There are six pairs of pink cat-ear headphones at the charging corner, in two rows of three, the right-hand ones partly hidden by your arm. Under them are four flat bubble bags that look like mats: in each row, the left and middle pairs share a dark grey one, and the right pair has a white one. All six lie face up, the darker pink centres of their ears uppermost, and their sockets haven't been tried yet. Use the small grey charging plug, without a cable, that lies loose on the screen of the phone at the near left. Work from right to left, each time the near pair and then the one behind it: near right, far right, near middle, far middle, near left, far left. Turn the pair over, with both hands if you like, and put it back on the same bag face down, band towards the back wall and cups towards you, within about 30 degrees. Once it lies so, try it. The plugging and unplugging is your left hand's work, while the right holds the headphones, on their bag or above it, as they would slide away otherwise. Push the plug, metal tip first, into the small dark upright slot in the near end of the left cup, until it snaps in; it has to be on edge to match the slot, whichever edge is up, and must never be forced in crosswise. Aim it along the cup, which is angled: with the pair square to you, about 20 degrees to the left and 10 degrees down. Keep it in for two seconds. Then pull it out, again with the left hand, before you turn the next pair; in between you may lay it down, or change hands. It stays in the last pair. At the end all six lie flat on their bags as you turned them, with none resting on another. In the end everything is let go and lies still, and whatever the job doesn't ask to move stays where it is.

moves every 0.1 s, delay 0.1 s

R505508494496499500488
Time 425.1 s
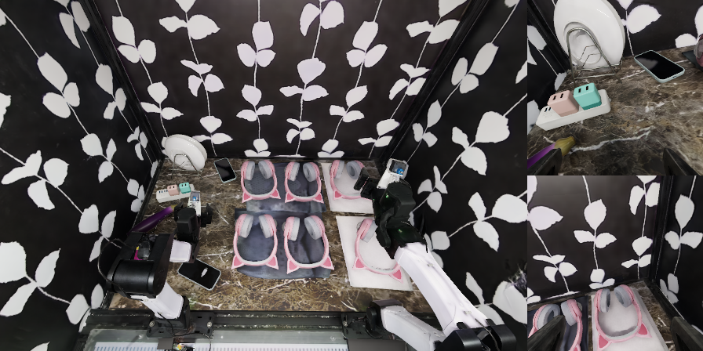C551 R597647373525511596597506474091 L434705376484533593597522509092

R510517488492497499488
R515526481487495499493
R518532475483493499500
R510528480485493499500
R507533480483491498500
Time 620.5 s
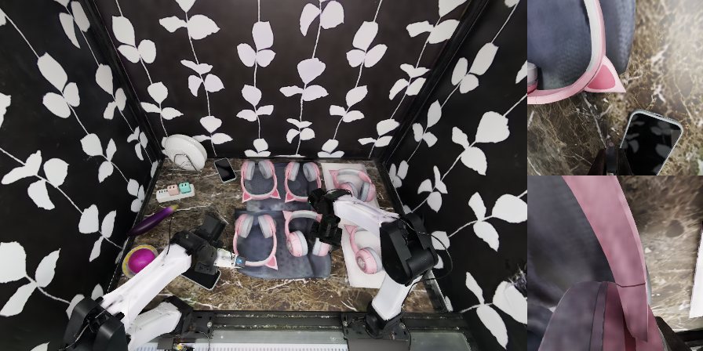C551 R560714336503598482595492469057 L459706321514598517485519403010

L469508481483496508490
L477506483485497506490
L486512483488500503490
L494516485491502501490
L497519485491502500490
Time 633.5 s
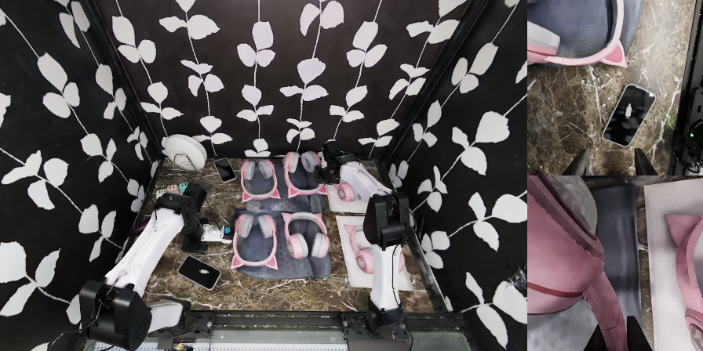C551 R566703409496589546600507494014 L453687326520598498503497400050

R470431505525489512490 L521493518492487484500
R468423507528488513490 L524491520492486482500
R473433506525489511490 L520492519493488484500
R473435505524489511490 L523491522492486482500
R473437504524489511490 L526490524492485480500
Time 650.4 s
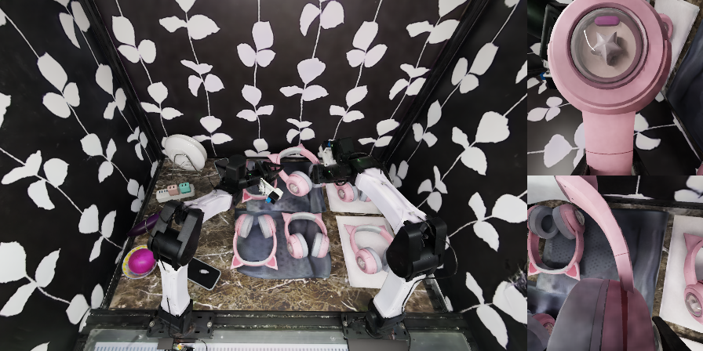C551 R557676394479580556597511520057 L517669395590513541484598506034

L500500500501500500528
R500495500 L500508500
R500494500 L500508500
R500494500 L500508501
R500495500 L500508501
R500495500 L487506494
R499495500 L475505488
R500495500 L465507479495498503500
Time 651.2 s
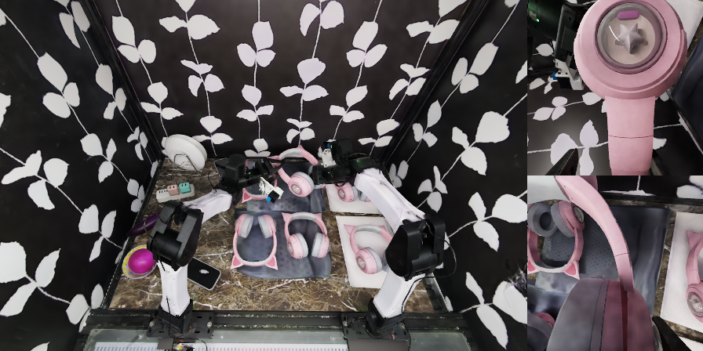C551 R557677394479581555597512520057 L516666394591511541485599508062

R499495500 L459509476494497504500
R499494500 L465513478492496505500
R499494500 L470528475486494508500
R499495500 L473540472479491511500
R499495500 L480542479481492510500
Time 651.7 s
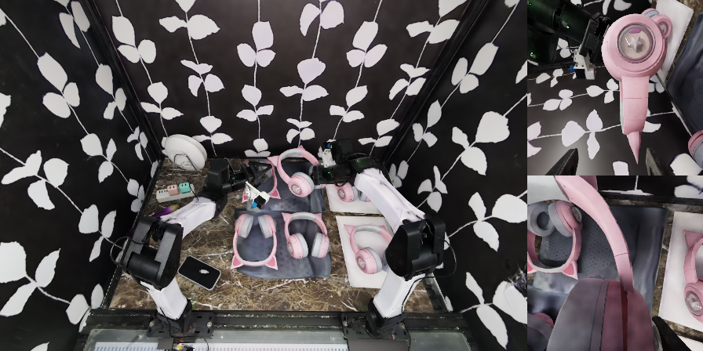C551 R557677394480581555597511520057 L503662385589513545483598505062

R501502503498504499490 L477543480479489512467
R504509507496508498490 L473547478477487513467
R508518512493513496490 L468553471473485515482
R509529518490518495490 L466552467472484516500
R511540519487521493490 L465553467472483516500
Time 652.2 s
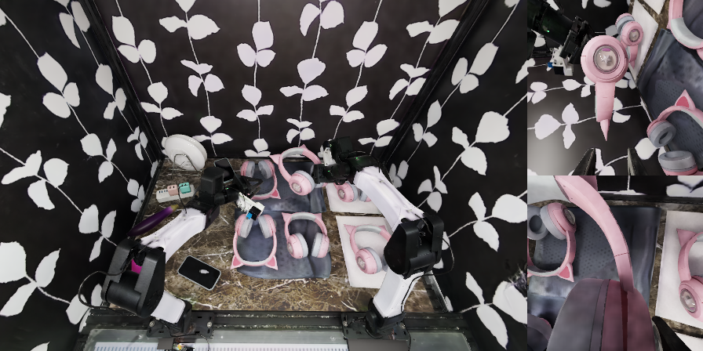C551 R559678396485582555599509513057 L495668375581530551474595486030

R512545517485523492490 L464557465470483516500
R514544515485524492490 L463561463469482516500
R516542513486525492490 L463560462468482516500
R516541511486524492490 L463558460468482516500
R516541508486523492490 L463556458468483516500
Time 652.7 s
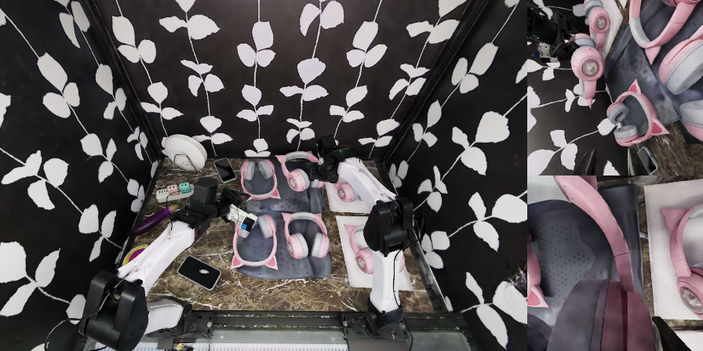C551 R563693404505591542599501485057 L483676362563554555466583456030

R514545504488519493490 L463557456468483517500
R513549498489515493490 L462556453468483517500
R511547494492510494490 L462555452468483517500
R508543496494507495490 L461554451468483517500
R506532497496505496490 L461552450469483517500
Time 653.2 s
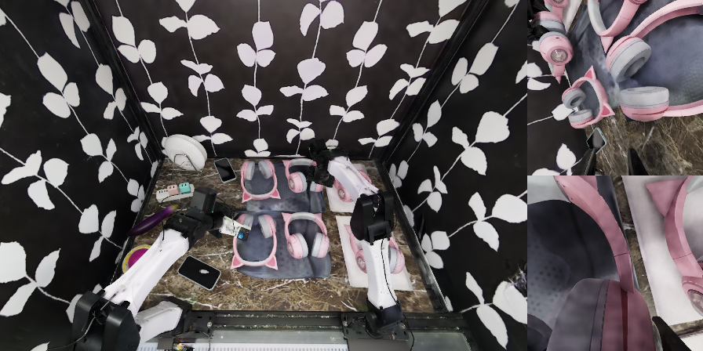C551 R565705405515594532596495472057 L473685350547574549466566433030

R504524500498504497490 L460551449469484517500
R504518500498503497490 L460548447469484517500
R504517498498503497490 L460546447469484516500
R504516498497502497490 L459544446470483516500
R504516497497502497490 L460542447471484516500
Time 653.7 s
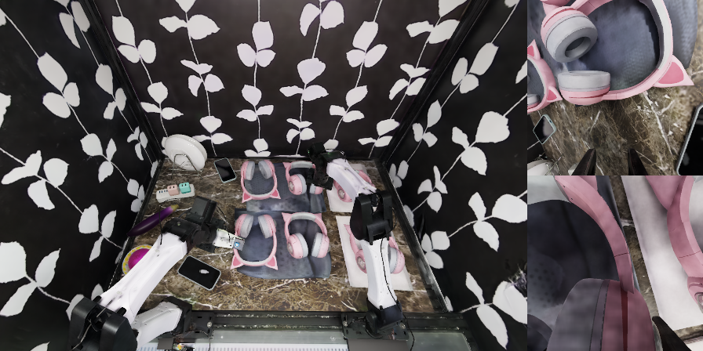C551 R565708405516594532595494470057 L463695337528590534473542413030

R504514497497502497490 L467534456476488514500
R503511498498502498490 L470529460477489513500
R502507498 L473527462479490512500
R500502499 L473527462479491511500
R500500500 L475527463480492511500
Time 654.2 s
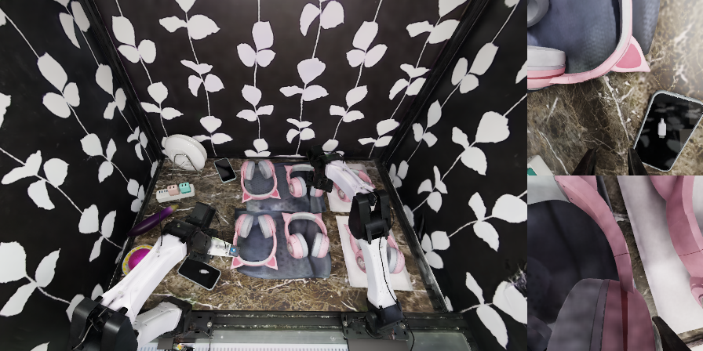C551 R567712404519594529594491468057 L455701328515596521482524405030

L478524466481493510500
L480522468482494509500
L481521470483495508500
L481520470483495508500
L482519470484496508500
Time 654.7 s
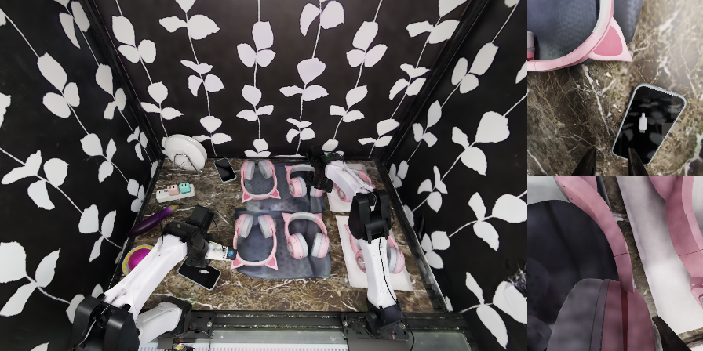C551 R567712404519594529594491468057 L452704324510599514488515402030

L483518470484496508500
L484518470484497508500
L485516473485497507500
L486515475486498507500
L487514476487498506500
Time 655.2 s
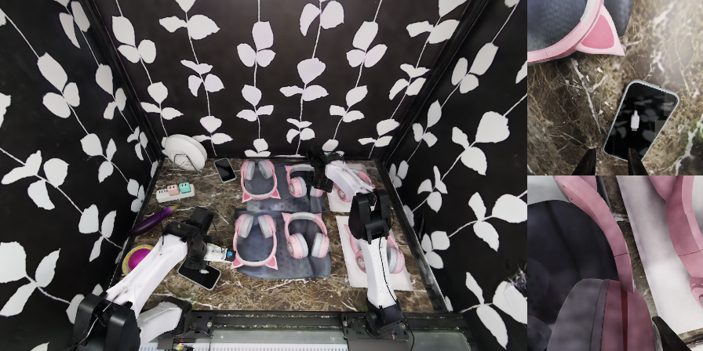C551 R567712404519594529594491468057 L450705322507599511490511401030

L488513476487499506500
L489513476487499506500
L489513476487499506500
L490511479489499505500
L493506486493499503500
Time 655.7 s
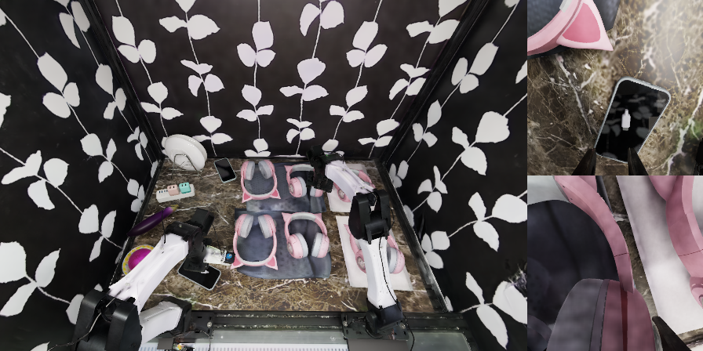C551 R567712404519594529594491468057 L448708318503600503491503400030

L496502492496500502500
L499501497
L500500499
hold
hold
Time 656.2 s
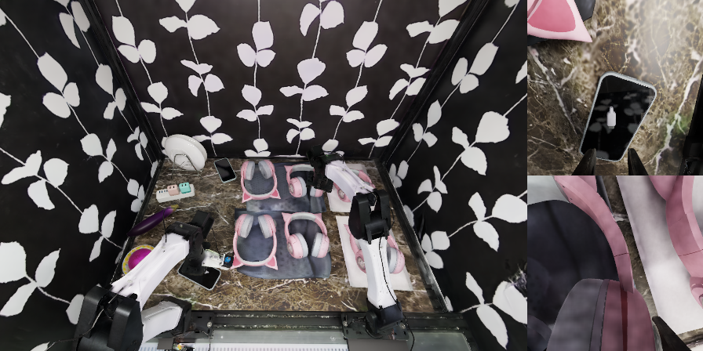C551 R567712404519594529594491468057 L447708316501600499491499400030

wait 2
R499504500 L500509502
R499508500 L500518502
R500511500 L500525503501502499500
R499510501 L500524505502502499500
R499507502 L501517509504502498500
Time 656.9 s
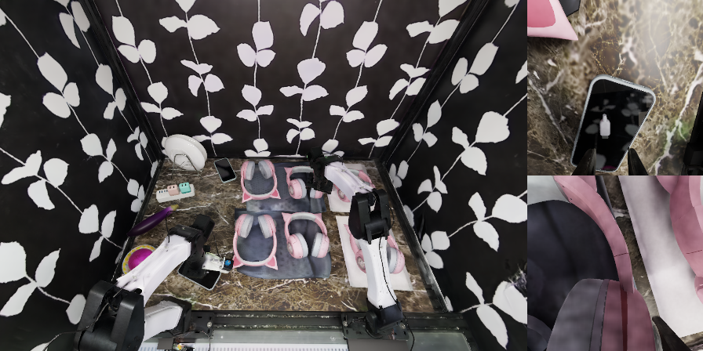C551 R567715403519594528594491468057 L446714314500600496491496400030

R499506502 L502514510504502498500
R499506502 L502512509504502498500
R499506501 L502512507503502499500
R499504502 L501509506502502499500
R499503501 L501506506
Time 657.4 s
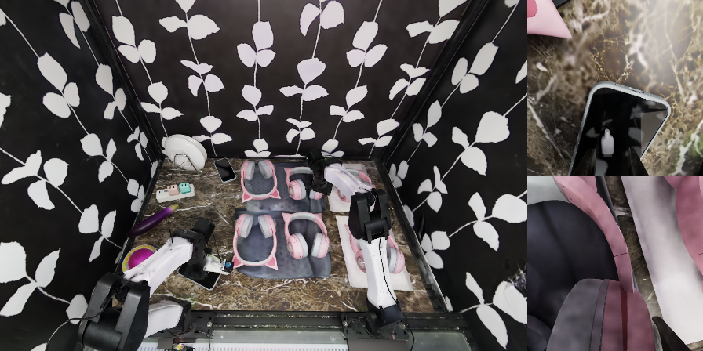C551 R567716404519594529594491468057 L446719315501600498491498400030

R499503500 L501503505
R500503500499499500514 L501502503
R500503500499499500514 L501502502
R500502500499499500513 L501502502
R500503499 L500502502
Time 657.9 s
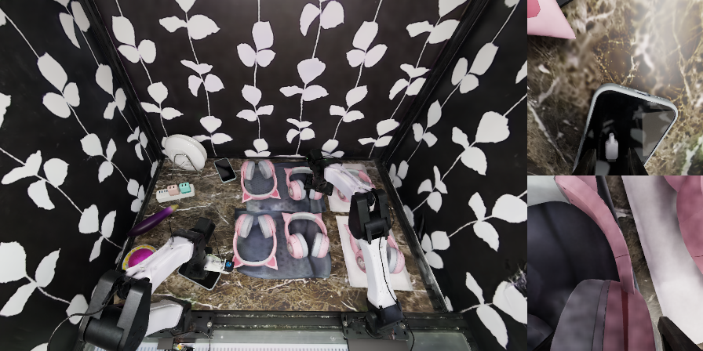C551 R566716404519594530594492468069 L446720316501600499490499401030

R500503499 L500501501
R500503499
R500503499 L501503500
R500502499 L501506500
R500502499 L501507500
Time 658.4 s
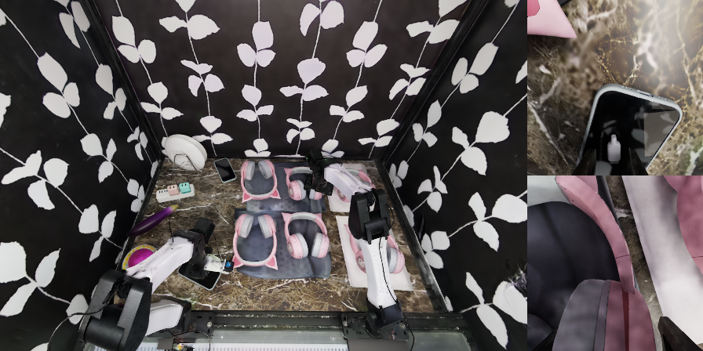C551 R566716404519594530594491468070 L446720317501600499489500401030

R500502499 L501507500
R500502499 L501504501
R501502499 L501502501
R501501499 L501502500
R501501499 L501502500
L501502500
L500502500
L501502500
L501502500
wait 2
L501502500
L501502500
L500502500
R500501499500501500460 L500502500500500500484
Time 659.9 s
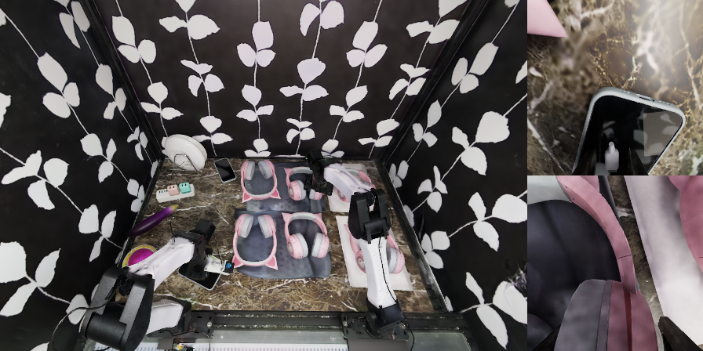C551 R566717404518594529595491469070 L446722316501600499489499401030

R500501499500501500460 L501502500500500500484
R500500499500501500460 L500502499500500500491
R500500500501500499460 L500502498
R500500500501500499460 L500502498
R500500500501500499460 L500502498
